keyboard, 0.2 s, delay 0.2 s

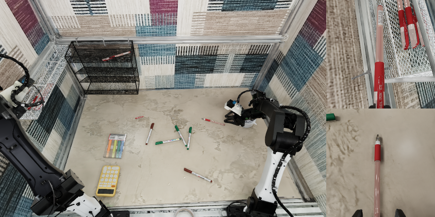R 344 817 585, -69 67 26, 36 0 93, 32. L -506 439 361, -54 64 55, 67 72 -18, 9. Camera 880, -1 78 63, 100 1 0

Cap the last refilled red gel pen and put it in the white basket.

R> a1 r2 L> a1 f6 w20 x9
